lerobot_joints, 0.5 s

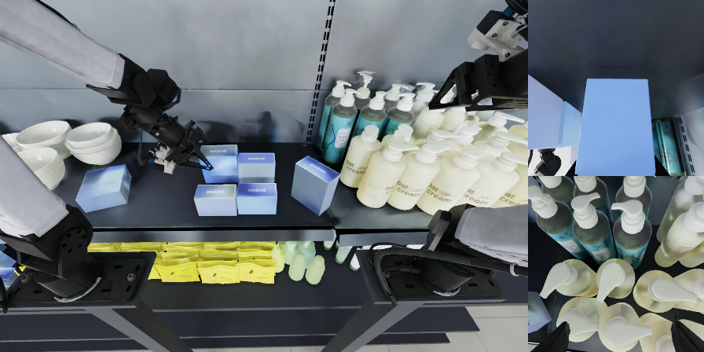R joints -34 51 60 -67 -26 -28, 213 -361 244, 66 10 -75, 7 -100 -7, 76. L joints -15 92 49 -32 40 -110, 264 126 75, 4 -67 -74, 100 0 5, 39. Camera -165 3 404, 75 -2 -66, -2 -100 1
{"right_j1.pos": -34.0, "right_j2.pos": 50.8, "right_j3.pos": 60.4, "right_j4.pos": -66.7, "right_j5.pos": -26.5, "right_j6.pos": -28.1, "right_grip.pos": 83, "left_j1.pos": -15.4, "left_j2.pos": 91.6, "left_j3.pos": 49.1, "left_j4.pos": -32.1, "left_j5.pos": 39.6, "left_j6.pos": -109.6, "left_grip.pos": 43}

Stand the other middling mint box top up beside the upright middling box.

{"right_j1.pos": -34.0, "right_j2.pos": 50.8, "right_j3.pos": 60.4, "right_j4.pos": -66.7, "right_j5.pos": -26.5, "right_j6.pos": -28.1, "right_grip.pos": 82, "left_j1.pos": -16.0, "left_j2.pos": 92.6, "left_j3.pos": 47.4, "left_j4.pos": -31.6, "left_j5.pos": 39.5, "left_j6.pos": -110.1, "left_grip.pos": 38}
